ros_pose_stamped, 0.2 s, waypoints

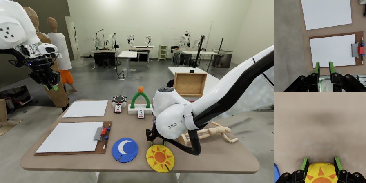R 329 -113 8, 1 -1 -100, 1 -100 1, 60. L 415 440 304, 18 0 -98, 2 -100 0, 22. Camera -87 5 555, 89 0 -46, 1 -100 1
right_pose: {position: {x: 0.3293, y: -0.1135, z: 0.0081}, orientation: {x: 1.000, y: 0.005, z: 0.005, w: 0.003}}
right_gripper: {position: 0.0598}
left_pose: {position: {x: 0.4151, y: 0.4396, z: 0.3037}, orientation: {x: 0.996, y: 0.008, z: 0.091, w: 0.001}}
left_gripper: {position: 0.0220}

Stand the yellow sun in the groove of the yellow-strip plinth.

right_pose: {position: {x: 0.3145, y: -0.1130, z: 0.0078}, orientation: {x: 1.000, y: 0.004, z: 0.002, w: -0.001}}
right_gripper: {position: 0.0597}
left_pose: {position: {x: 0.4155, y: 0.4396, z: 0.3036}, orientation: {x: 0.996, y: 0.008, z: 0.088, w: 0.002}}
left_gripper: {position: 0.0218}
